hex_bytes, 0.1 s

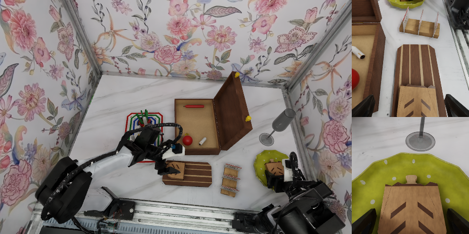R 467 871 274, -7 57 82, 100 -1 9, 89. L 20 797 295, 81 58 -6, -5 -3 -100, 89. Camera 899, 1 84 54, 100 -2 0

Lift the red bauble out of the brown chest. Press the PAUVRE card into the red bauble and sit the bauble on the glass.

80F7BE7D282F7DB83C0A68347C17F88597A073C1AB
